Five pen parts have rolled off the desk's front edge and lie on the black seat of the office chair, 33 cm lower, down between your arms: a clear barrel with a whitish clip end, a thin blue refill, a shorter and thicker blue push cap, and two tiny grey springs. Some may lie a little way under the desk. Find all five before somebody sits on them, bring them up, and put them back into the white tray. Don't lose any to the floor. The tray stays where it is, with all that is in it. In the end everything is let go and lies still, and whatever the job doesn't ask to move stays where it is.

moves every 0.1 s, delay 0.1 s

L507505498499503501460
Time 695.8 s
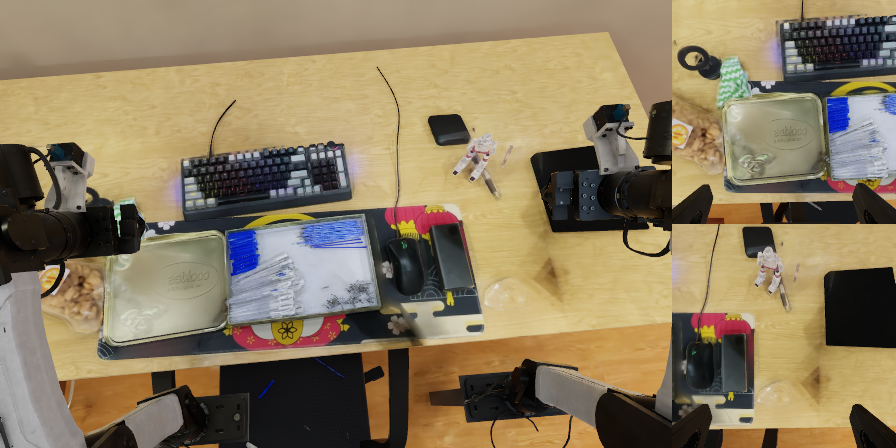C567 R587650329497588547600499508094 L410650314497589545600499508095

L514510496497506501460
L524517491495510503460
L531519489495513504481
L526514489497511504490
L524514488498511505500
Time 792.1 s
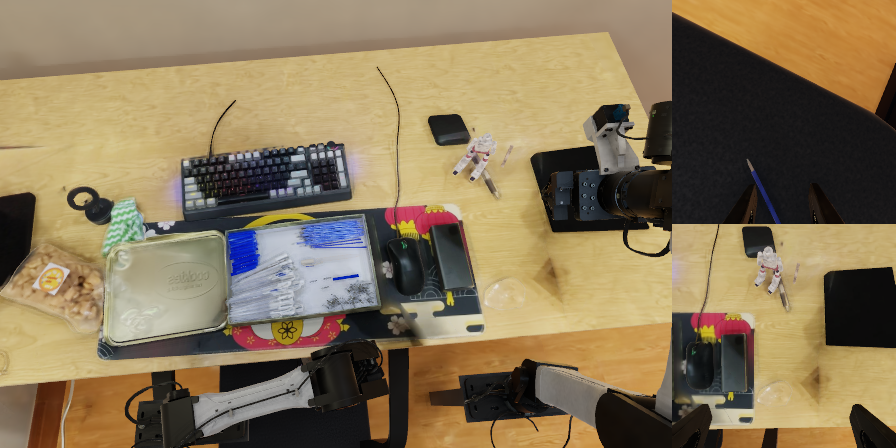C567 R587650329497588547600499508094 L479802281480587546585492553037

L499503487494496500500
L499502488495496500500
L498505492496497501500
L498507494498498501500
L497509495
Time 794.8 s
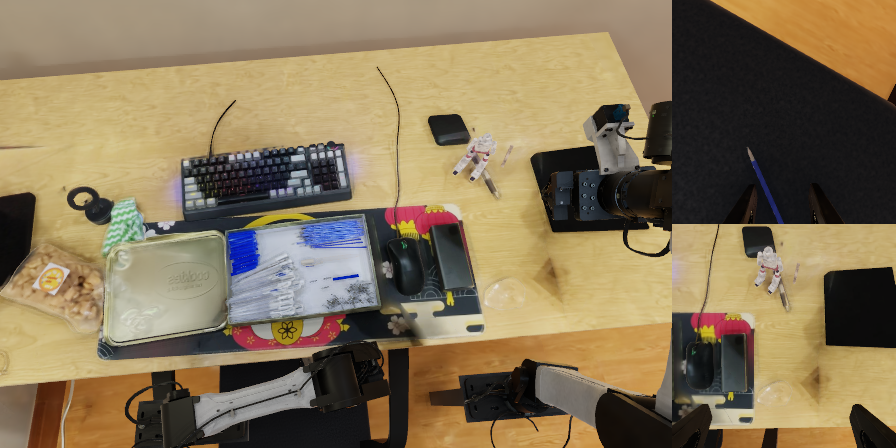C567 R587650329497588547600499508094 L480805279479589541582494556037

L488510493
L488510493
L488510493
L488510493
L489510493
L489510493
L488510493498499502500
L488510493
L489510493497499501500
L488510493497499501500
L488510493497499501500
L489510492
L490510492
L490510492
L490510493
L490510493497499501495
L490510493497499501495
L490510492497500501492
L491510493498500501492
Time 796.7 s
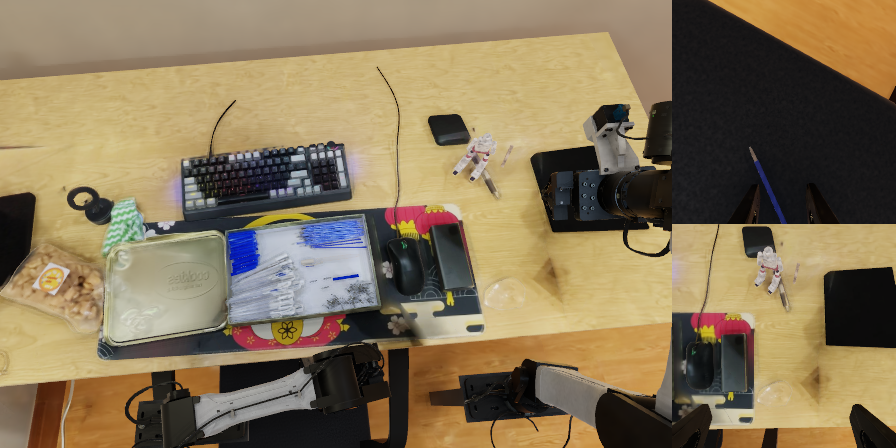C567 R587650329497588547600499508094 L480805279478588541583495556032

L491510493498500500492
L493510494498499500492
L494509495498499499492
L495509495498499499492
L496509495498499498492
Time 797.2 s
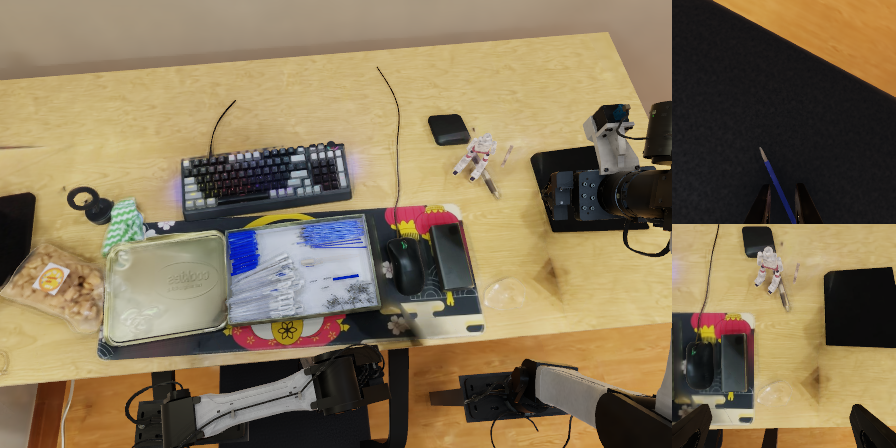C567 R587650329497588547600499508094 L479805278476588541583497555017

L497509496499499498493
L498509496499499498495
L498509497499499498495
L499509498499499498495
L501509498499499497500
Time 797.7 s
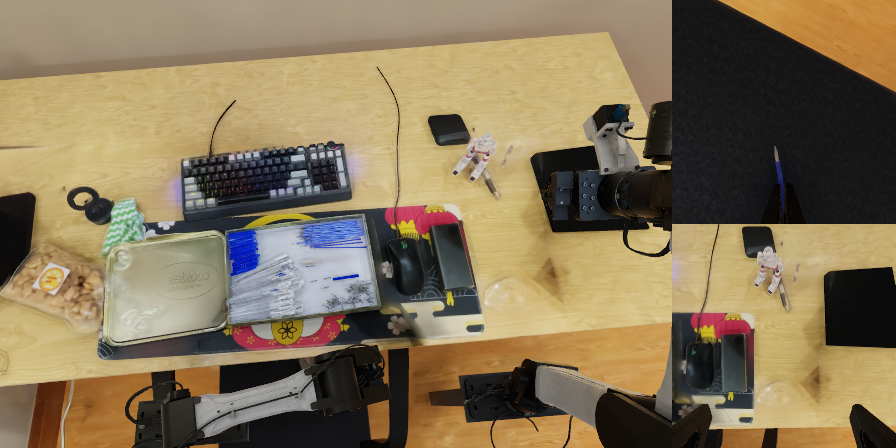C567 R587650329497588547600499508094 L477805277475588540583499555004

L501509498500499497500
L501509498500499497500
L501509498500499497500
L501509498500499497506
L501509498499499497500
L501509498500499497500
L501509498500499497500
L501508498500499497500
L501508498499499497500
L501508498499499497500
L501509498500499497500
L501509498500499497500
L501508498500499497500
L501508498499499497500
L501509498499499497500
L501509498500499497500
L503502498499500497500
L505495498499501497500
L504485492499506498500
L508475486499511499500
L506467478498518501500
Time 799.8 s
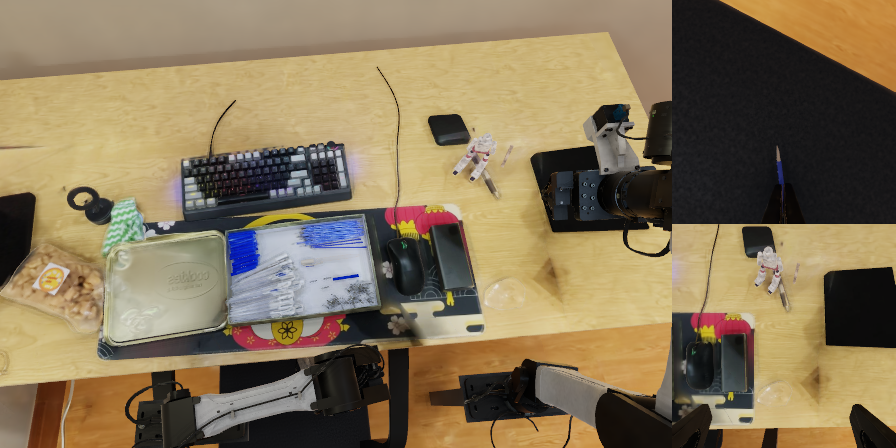C567 R587650329497588547600499508094 L476804277476588540584498555003

L508466472498523502500
L505469470498525502500
L502472470498526503500
L502472472497526503500
L505471473497526503500
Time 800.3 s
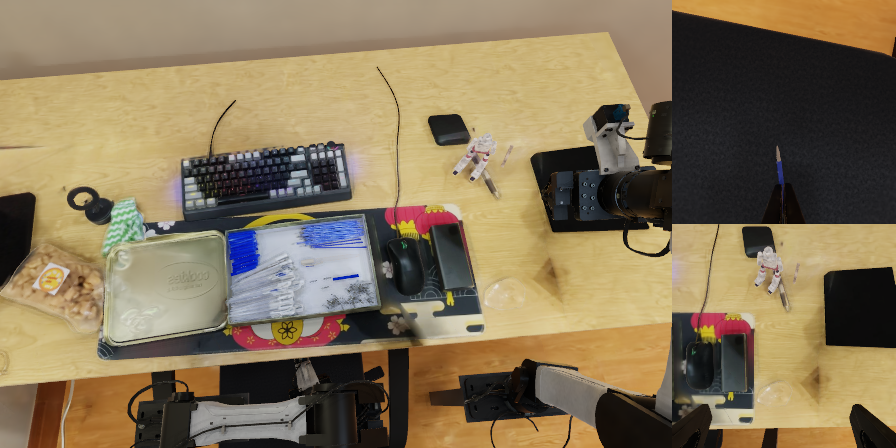C567 R587650329497588547600499508094 L476792266484588544596504528003

L512469473496526502500
L516468473496526501500
L519465473495527501500
L519462473495527502500
L520458474494527502500
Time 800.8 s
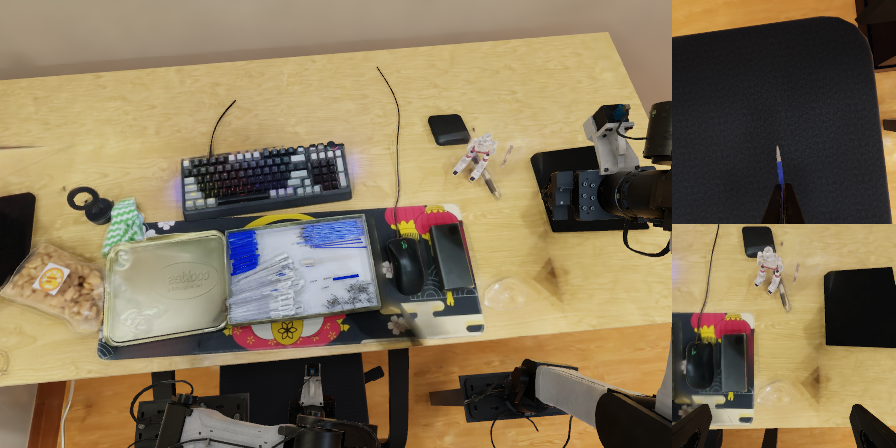C567 R587650329497588547600499508094 L481780257497590543600505496003

L522455475494528503500
L522451478494528503500
L521449481494528503500
L520446487494529503500
L518443492494530503500
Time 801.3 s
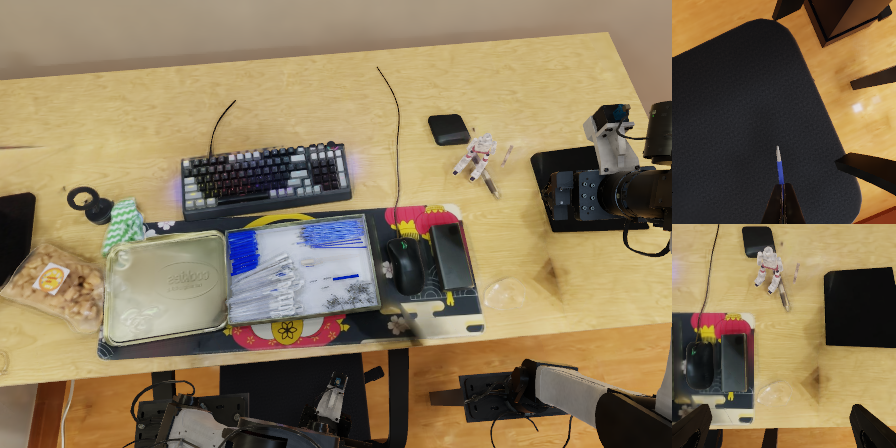C567 R587650329497588547600499508094 L492761249513593535594500465003

L515441503495530504500
L512440512495529504500
L510441520496529503500
L512441522496530502500
L513441525496530500500
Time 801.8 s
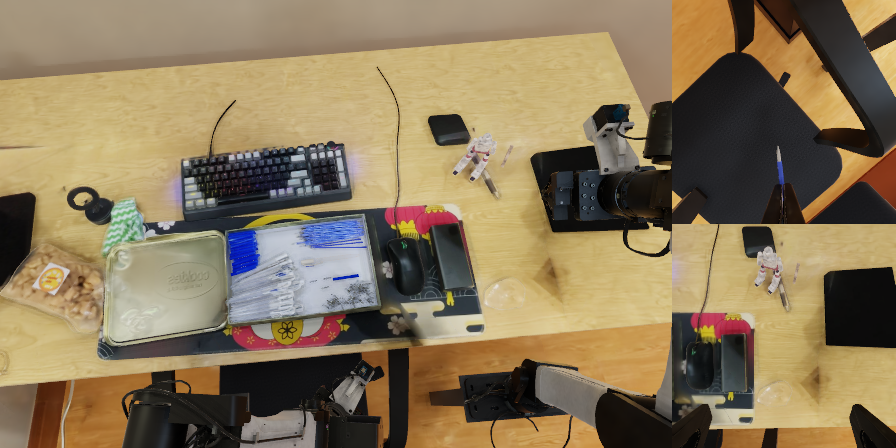C567 R587650329497588547600499508094 L499738255523595523579496439003

L513442528496530498500
L510445532497529497500
L508447535498529496500
L506456534499527496500
L505463531500524496500
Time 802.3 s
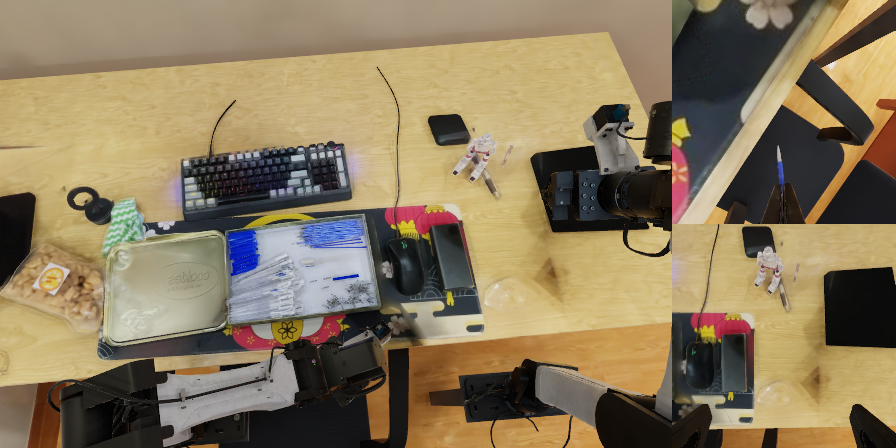C567 R587650329497588547600499508094 L503717272530595513561491421003

L504468529500522496500
L505476516500517496500
L505480520501515495500
L504484525501515495500
L504483534501515494500
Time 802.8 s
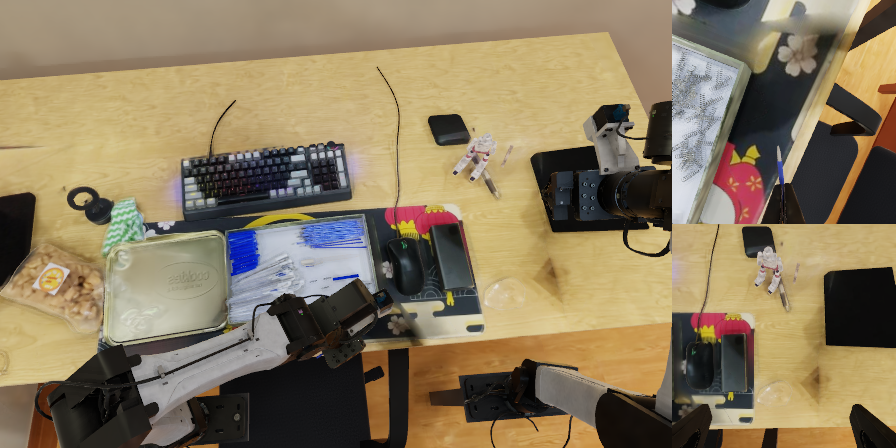C567 R587650329497588547600499508094 L501709284533594507547491412003

L507485528502511494500
L508488526502513494500
L507493528502514494500
L508494537502515493500
L507493530503511493500
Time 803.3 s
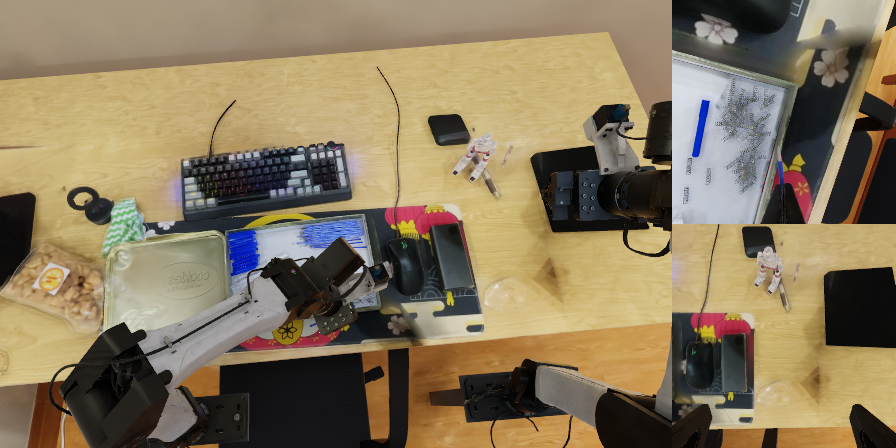C567 R587650329497588547600499508094 L499708298534594504537490408003

L509497528503513493500
L510501529504514492500
L511505536504515492500
L509502530504512492500
L512502525504512491500
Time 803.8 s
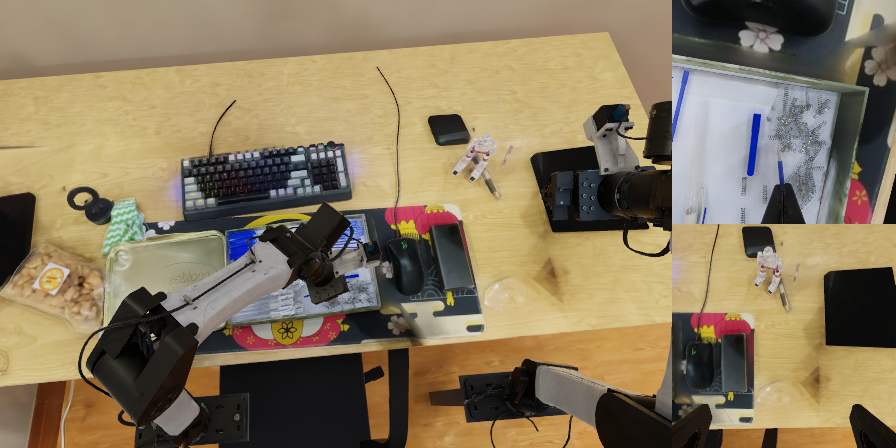C567 R587650329497588547600499508094 L496713310536593501528490405003

L514502521505511491500
L515505522505510491500
L513505522504509491500
L514498517504507491500
L515496514504506491500
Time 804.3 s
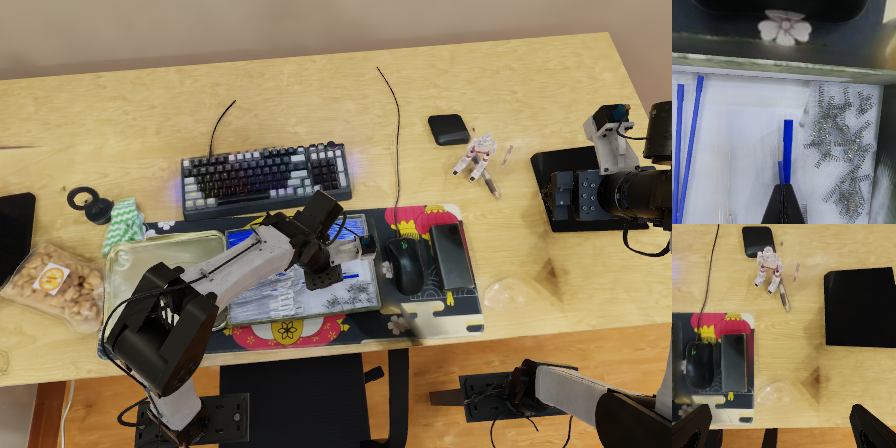C567 R587650329497588547600499508094 L495719316537593498519490402003

L515496512504505492500
L514499512504504492500
L513500512503504493500
L512498510503503493500
L512498508503503493500
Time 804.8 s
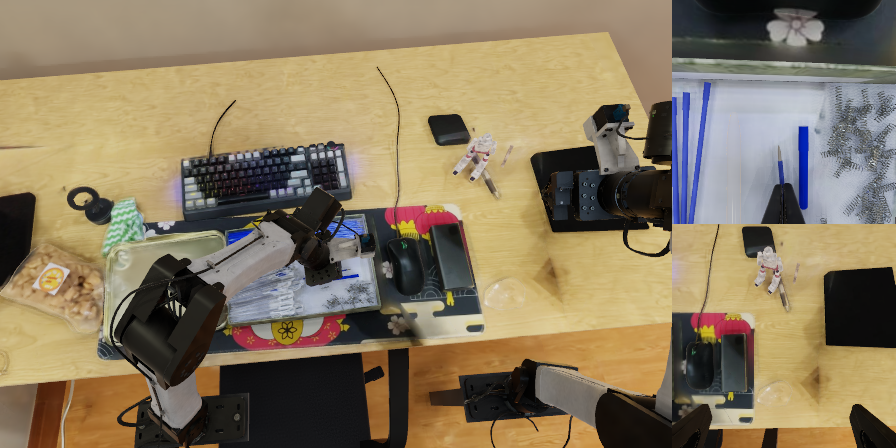C567 R587650329497588547600499508094 L496721319539592498516492402003

L513499508503503493500
L512500507502503494500
L511499505501502494500
L510499504501502495500
L510499504502502495500
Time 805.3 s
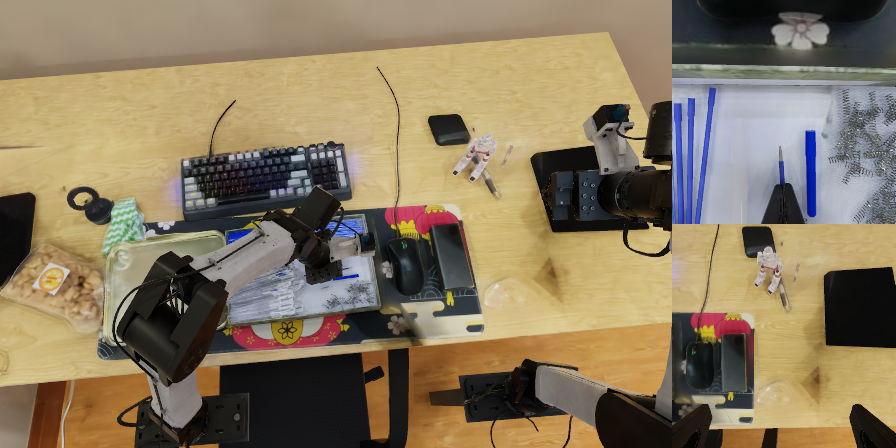C567 R587650329497588547600499508094 L496722320541591499514492401003

L510499504502502495500
L510499504501502495500
L509499503501502496500
L509499503501502496500
L509499503501502496500
L509499503501502496500
L509499503501502496500
L509499503501501496500
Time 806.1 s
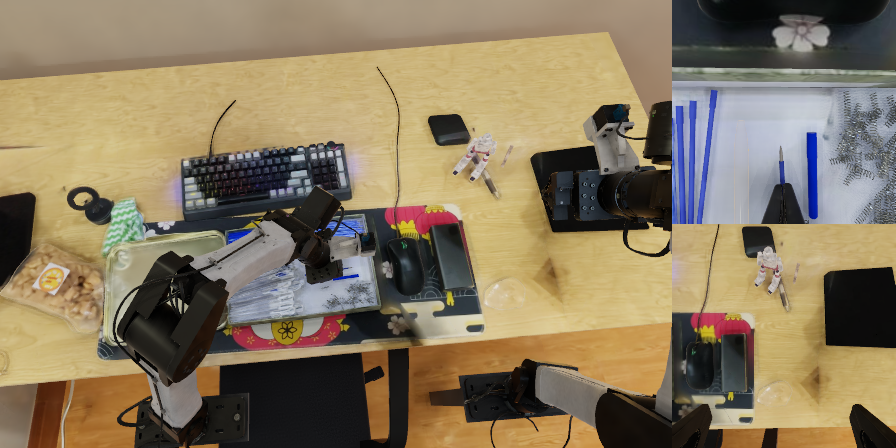C567 R587650329497588547600499508094 L497722320541591499514493401003

L507499503501501496500
L505499502501501497500
L504499501
L503499500
L502499500
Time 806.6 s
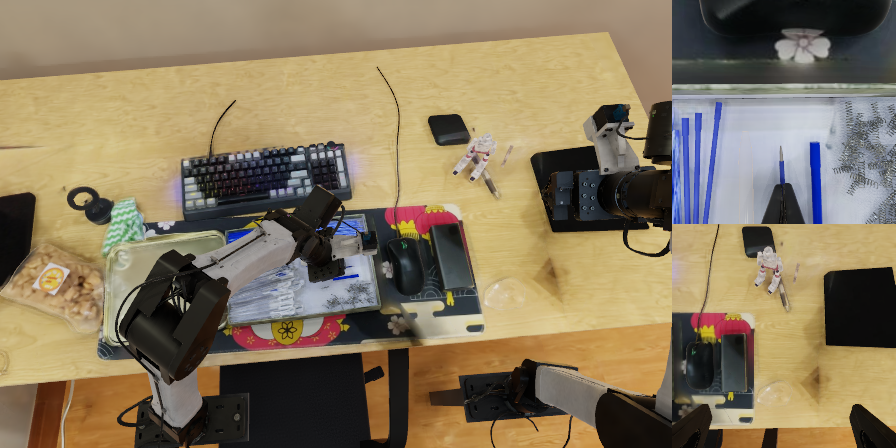C567 R587650329497588547600499508094 L498722321544590500513493401003

L502499500
hold
L502499500
hold
hold
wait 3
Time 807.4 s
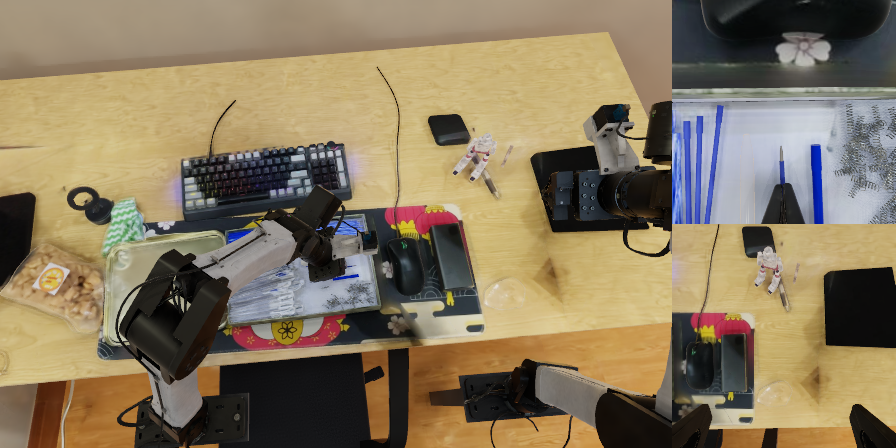C567 R587650329497588547600499508094 L498722321544590500513494401003

L500499499500500500528
L500499499500500500528
L499500500500500501518
L498501502
L498500502
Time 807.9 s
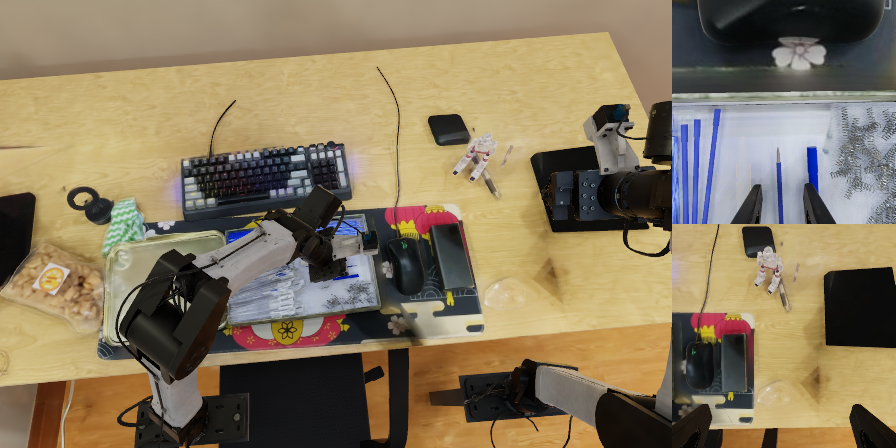C567 R587650329497588547600499508094 L499721321545589499512492401030

L498500502
L498491502
L498481502
L495462500
L493445498
L486431491
L481423485
L477435482
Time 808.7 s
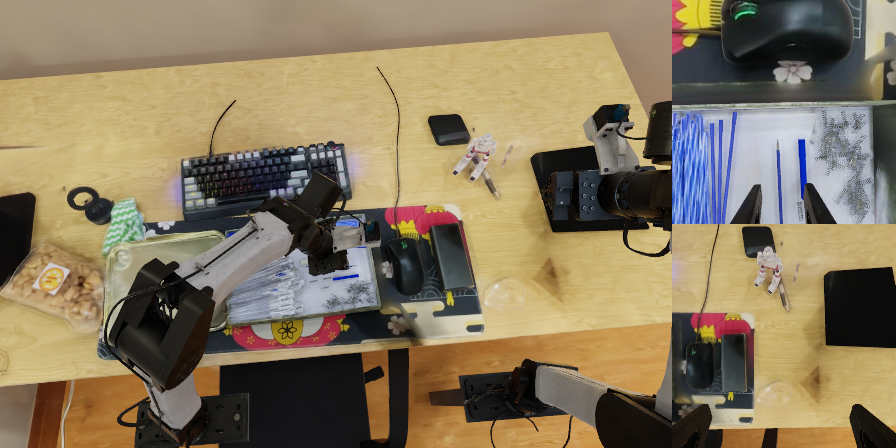C567 R587650329497588547600499508094 L499708321546589499512493401030

L476451482
L480473486498499503500
L485486490498499503500
L490490494
L493489497
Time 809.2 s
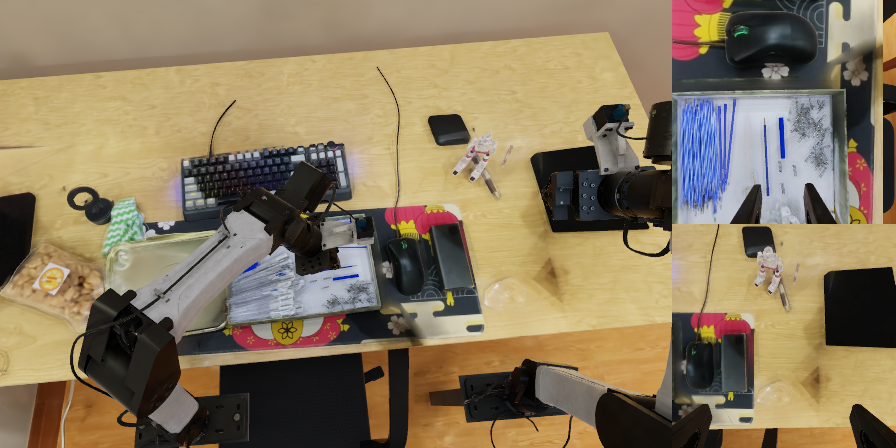C567 R587650329497588547600499508094 L495696316545589498511492401030

L494488498
L494488499
L494488499
L494488499
L494488499
L494488499
L494488500
L495489500
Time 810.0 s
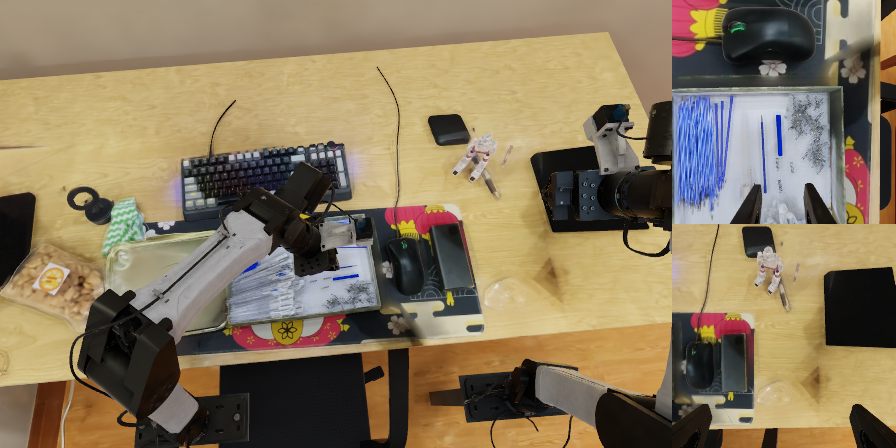C567 R587650329497588547600499508094 L494695316544590497512492401030

L497492500
L498494500
L498495501
L499495501
L499495501
L499495501
L499495501
L499495501
L499495501
L499495501
L499495502
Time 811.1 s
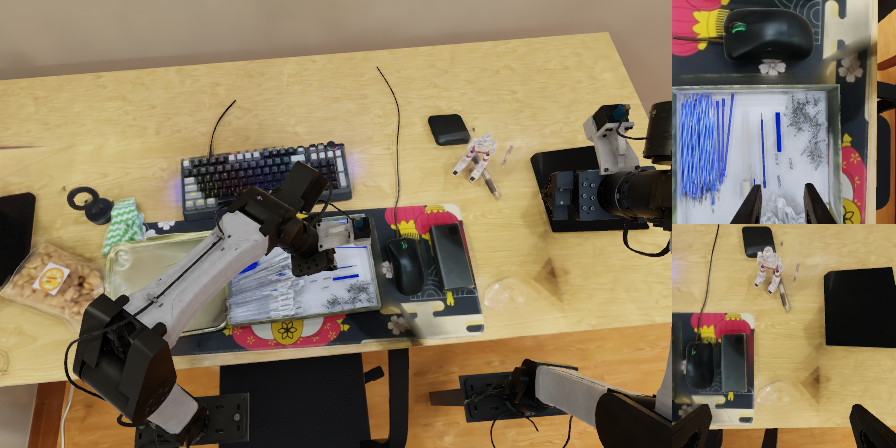C567 R587650329497588547600499508094 L493694315544590498512492401030

L499496502
L499498502
hold
hold
hold
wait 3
